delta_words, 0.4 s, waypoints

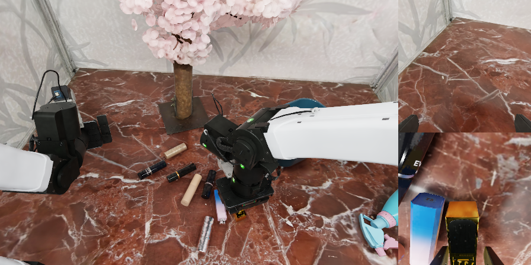R 98 518 244, 0 100 -2, 95 0 33, 34. L -291 449 427, -28 41 87, 95 1 30, 96. Camera 541, 1 74 67, 100 -2 0

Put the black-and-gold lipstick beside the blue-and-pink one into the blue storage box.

R right 1 down 6 near 2 tipaway 0 open 1 L right 0
